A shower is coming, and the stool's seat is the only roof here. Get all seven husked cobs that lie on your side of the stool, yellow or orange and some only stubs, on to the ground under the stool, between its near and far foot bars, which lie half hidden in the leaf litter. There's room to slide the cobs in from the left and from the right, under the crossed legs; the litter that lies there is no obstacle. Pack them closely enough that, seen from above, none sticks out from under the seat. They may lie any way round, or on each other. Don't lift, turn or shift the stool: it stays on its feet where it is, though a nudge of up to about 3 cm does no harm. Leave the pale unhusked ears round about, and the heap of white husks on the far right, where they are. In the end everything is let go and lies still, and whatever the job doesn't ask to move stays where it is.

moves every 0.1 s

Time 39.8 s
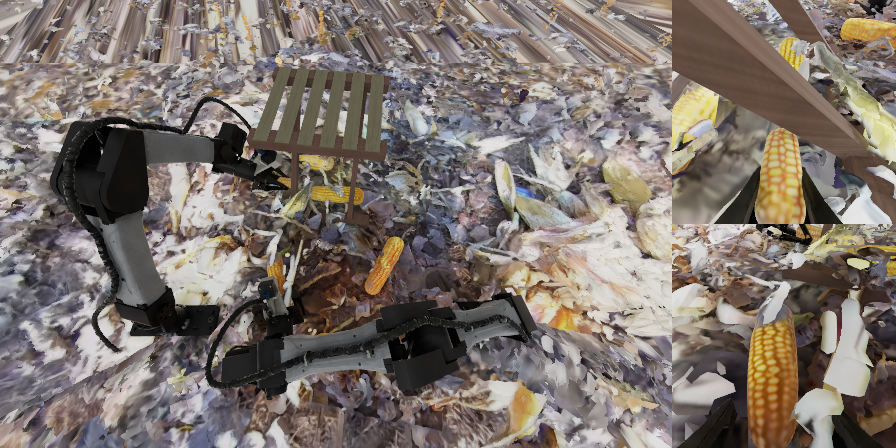C564 R459650280481547586597497523066 L461646355588547496494502400029

R494507502499498502460 L518528484496504493490
R496507500499498501460 L515525487496503493490
R499507500499499500460 L510520491496502495490
R499506500498499500465 L508518493495501497490
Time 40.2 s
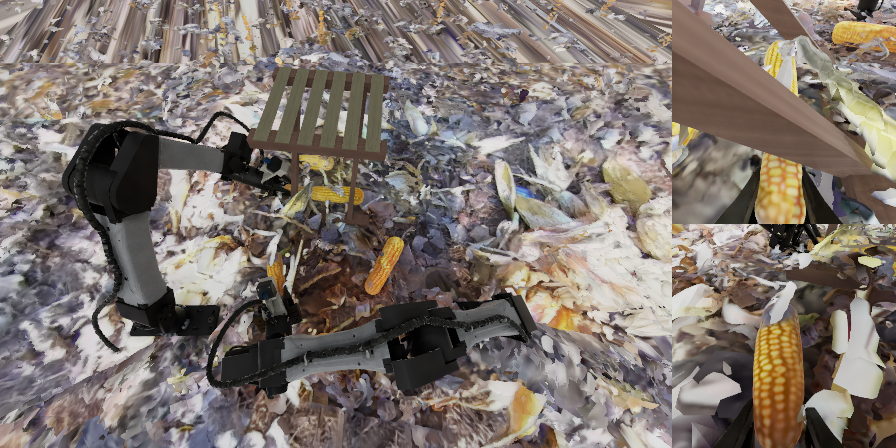C564 R458650280480546586597498524036 L465649352590542493491504400029

R499506500498499500465 L505517494495500498514
R500505500498499500465 L503518494494500499514
R501493500495498499490 L502518493493500499513
R503481499493496499490 L501519492492500500500
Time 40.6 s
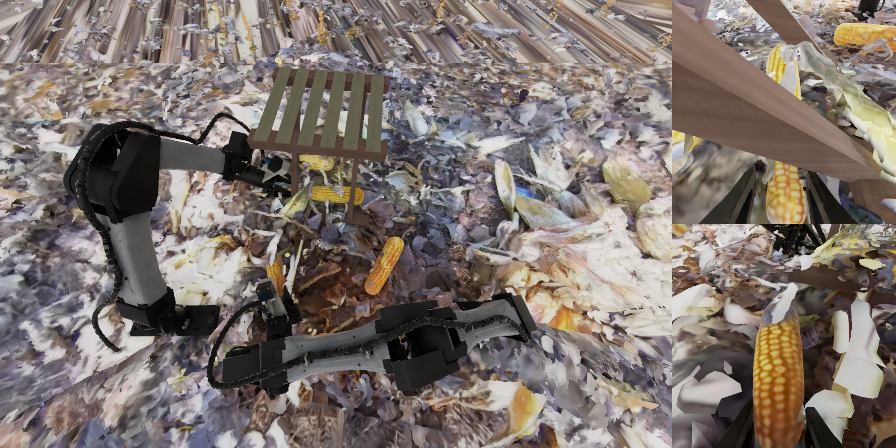C564 R458650280479546586597497525036 L466649353591541494491506401042

R507474502490494498490 L487516493492500500500
R511468504489493497490 L473513495492500500500
R514463509490492499490 L465509497493500500500
R514460512491492501490 L459504502496500500500
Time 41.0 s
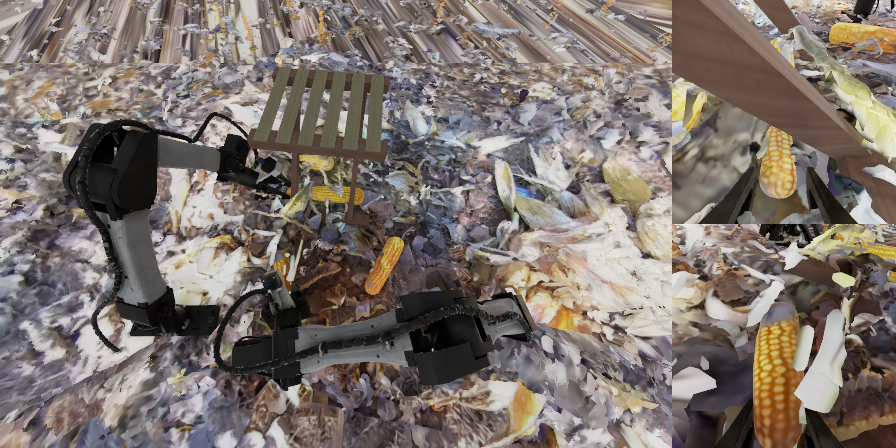C564 R465648282479556580594490532036 L460650353591541493492502400042

R515459513492492503490 L460502502497500501500
R514458513492491504490 L463503497496501501500
R516461514493491505490 L473499486494498506500
R518463515493491505490 L481494479492494510500
